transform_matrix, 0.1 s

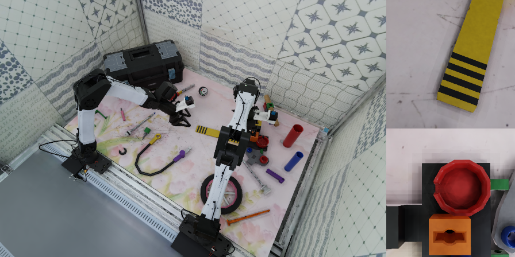R 490 -262 105, 15 -40 -90, -95 -30 -2, 58. L 393 29 59, 31 -69 -65, -84 -53 16, 63. Camera -131 -339 964, 46 30 -84, 54 -84 0
right matrix: 0.262 -0.953 0.149 0.490 -0.865 -0.301 -0.401 -0.262 0.428 -0.024 -0.904 0.105; gripper: 0.058
left matrix: 0.453 -0.835 0.312 0.393 -0.492 -0.526 -0.694 0.029 0.744 0.161 -0.649 0.059; gripper: 0.063

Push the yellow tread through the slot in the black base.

right matrix: 0.276 -0.952 0.133 0.491 -0.858 -0.306 -0.413 -0.266 0.434 -0.001 -0.901 0.096; gripper: 0.057
left matrix: 0.258 -0.932 0.253 0.394 -0.517 -0.354 -0.779 0.019 0.816 0.071 -0.574 0.059; gripper: 0.064
